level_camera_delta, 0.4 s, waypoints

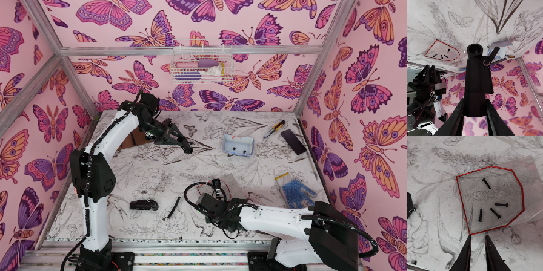R 40 827 297, -14 86 50, 99 6 16, 19. L -99 683 518, 77 64 -5, 24 -20 95, 30. Camera 884, 0 78 62, 100 1 0

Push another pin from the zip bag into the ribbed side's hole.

R500508516510512499499 L496506503497498502470
